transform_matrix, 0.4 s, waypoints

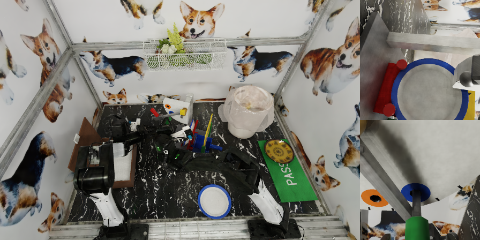R 417 117 214, 100 -6 -4, -5 -16 -99, 42. L 421 187 139, 48 -84 -25, 13 -22 97, 42. Camera -128 69 894, 63 -1 -77, -3 -100 -1
right matrix: -0.050 -0.050 0.997 0.417 -0.985 -0.164 -0.058 0.117 0.166 -0.985 -0.041 0.214; gripper: 0.042
left matrix: 0.870 0.128 0.476 0.421 0.493 -0.216 -0.843 0.187 -0.005 0.968 -0.251 0.139; gripper: 0.042

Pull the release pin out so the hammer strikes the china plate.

right matrix: -0.050 -0.046 0.998 0.418 -0.985 -0.162 -0.057 0.118 0.164 -0.986 -0.038 0.215; gripper: 0.043
left gripper: 0.044
